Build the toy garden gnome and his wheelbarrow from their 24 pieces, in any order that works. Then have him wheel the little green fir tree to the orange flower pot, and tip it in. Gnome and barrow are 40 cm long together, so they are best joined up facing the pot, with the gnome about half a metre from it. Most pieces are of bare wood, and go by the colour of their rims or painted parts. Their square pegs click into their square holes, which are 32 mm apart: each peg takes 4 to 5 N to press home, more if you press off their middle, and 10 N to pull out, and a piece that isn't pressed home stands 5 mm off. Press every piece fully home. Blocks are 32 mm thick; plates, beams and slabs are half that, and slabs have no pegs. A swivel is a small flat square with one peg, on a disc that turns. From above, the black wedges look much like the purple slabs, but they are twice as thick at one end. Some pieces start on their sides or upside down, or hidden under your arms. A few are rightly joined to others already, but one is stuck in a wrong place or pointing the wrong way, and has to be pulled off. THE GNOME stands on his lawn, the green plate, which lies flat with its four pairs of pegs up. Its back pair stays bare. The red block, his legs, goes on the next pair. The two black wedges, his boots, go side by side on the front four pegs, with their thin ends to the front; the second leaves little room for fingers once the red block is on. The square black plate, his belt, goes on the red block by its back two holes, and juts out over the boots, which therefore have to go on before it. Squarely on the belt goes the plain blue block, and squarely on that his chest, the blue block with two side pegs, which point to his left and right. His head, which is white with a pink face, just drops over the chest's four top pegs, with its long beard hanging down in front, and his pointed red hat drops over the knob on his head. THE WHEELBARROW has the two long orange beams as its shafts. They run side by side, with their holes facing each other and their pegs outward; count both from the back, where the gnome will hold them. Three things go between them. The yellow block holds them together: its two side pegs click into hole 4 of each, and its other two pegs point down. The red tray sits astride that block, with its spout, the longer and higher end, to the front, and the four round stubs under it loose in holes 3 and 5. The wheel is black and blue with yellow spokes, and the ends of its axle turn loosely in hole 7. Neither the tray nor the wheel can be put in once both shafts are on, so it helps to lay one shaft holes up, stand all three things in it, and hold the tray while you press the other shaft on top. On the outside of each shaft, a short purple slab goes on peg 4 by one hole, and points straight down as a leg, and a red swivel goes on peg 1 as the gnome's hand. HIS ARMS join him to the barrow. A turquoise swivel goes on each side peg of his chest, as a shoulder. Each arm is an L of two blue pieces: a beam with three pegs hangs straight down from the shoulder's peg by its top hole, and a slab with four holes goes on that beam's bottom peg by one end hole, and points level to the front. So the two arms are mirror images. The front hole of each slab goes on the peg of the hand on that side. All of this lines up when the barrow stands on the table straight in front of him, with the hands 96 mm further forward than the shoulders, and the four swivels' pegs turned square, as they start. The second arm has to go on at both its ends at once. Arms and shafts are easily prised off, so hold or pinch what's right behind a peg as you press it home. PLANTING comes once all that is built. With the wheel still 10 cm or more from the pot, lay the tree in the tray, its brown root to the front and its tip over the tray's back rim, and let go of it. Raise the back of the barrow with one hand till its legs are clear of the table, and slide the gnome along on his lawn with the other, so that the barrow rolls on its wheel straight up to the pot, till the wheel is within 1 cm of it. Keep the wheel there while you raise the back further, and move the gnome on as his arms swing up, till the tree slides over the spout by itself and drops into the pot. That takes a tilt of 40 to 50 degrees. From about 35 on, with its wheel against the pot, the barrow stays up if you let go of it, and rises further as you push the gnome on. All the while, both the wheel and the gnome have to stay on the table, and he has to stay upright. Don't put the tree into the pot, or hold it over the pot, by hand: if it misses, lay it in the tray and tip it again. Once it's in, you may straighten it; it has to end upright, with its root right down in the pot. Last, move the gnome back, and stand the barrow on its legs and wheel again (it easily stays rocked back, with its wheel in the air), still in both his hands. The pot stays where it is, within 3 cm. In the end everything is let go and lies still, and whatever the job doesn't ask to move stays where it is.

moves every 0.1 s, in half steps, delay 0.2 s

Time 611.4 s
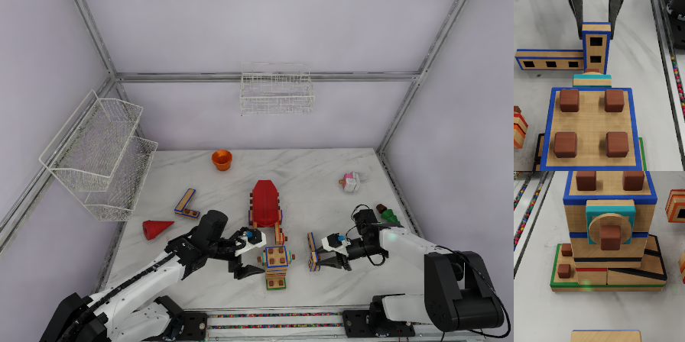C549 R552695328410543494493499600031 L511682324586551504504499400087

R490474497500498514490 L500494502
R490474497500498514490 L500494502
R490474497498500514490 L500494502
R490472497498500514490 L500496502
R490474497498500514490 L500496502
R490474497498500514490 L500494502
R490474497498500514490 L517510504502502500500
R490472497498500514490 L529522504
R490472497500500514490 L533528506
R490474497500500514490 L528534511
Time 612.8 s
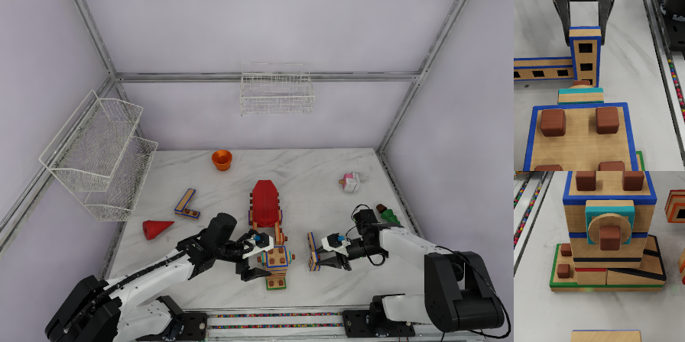C549 R552695328410543494493499600031 L517686323587549500500500400087

R488474500498500514490 L507518511500492502500
R488474500500500514490 L507520511500494502500
R488474500500500514490 L509526509499494504500
R490474499500500514490 L509528509499494504500
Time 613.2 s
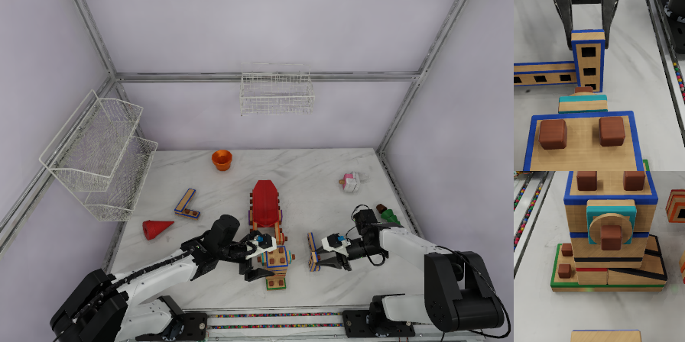C549 R552695328410543494493499600031 L519687324588548501500502400087

R490474497500500514490 L505522507499494504500
R490474497498498514490 L501518508499492504500
R490474497498498514490 L499514508499492504500
R490474497498500514490 L497514506499494504500
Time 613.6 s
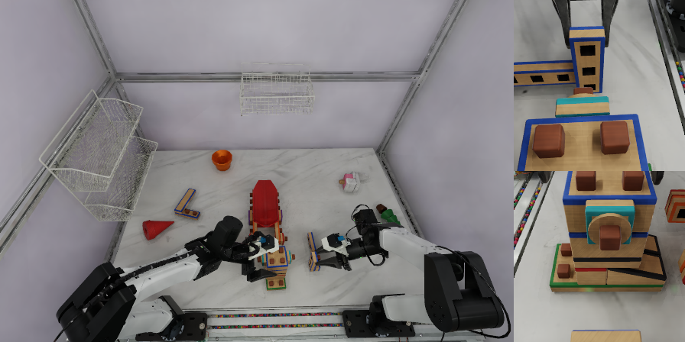C549 R552695328410543494493499600031 L521689324587549501500502400087

R488472500498500514490 L497514506499494504500
R488472500500500514490 L497516506499494504500
R488472500500500514490 L497516506499494504500
R490474499500500514490 L497516506497494504500
R490474499500500514490 L495516505497494504500
